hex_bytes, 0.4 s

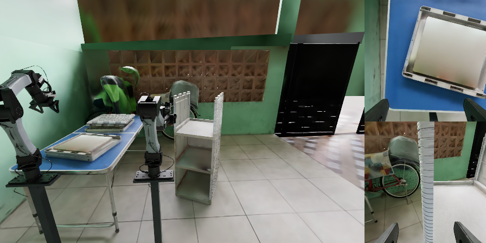R -79 308 1144, 33 0 94, 94 2 -33, 68. L -827 234 978, -1 89 45, 100 -1 5, 92. Camera 537, 0 29 96, 100 0 0

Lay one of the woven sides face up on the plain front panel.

80E82A84B7E980D7F6446800800800800800800000
